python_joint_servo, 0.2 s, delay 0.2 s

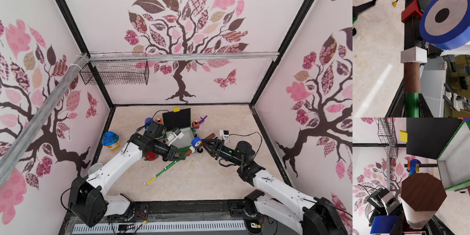R joints 28 55 22 28 -30 85, 251 -84 238, 55 83 -7, 0 -8 -100, 28. L joints -32 76 63 -45 53 -7, 185 31 228, -15 -84 -52, -59 -34 73, 15. Camera -125 60 888, 64 -1 -77, -3 -100 -1
right.servo_j([0.484, 0.966, 0.390, 0.489, -0.515, 1.492])
right.gripper.move(0.028)
left.servo_j([-0.567, 1.327, 1.100, -0.781, 0.922, -0.117])
left.gripper.move(0.015)

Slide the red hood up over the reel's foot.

right.servo_j([0.567, 0.955, 0.383, 0.509, -0.427, 1.498])
right.gripper.move(0.018)
left.servo_j([-0.566, 1.327, 1.100, -0.782, 0.922, -0.116])
left.gripper.move(0.000)
